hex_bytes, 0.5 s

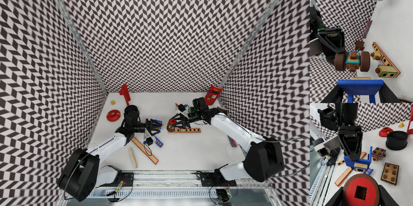R 111 584 319, -93 37 -7, 1 22 97, 51. L 22 614 293, 97 22 9, -18 93 -32, 52. Camera 797, -1 78 63, 100 1 0

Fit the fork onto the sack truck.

7F67FB8108107F17D4E2A80A8028207F7808801E11
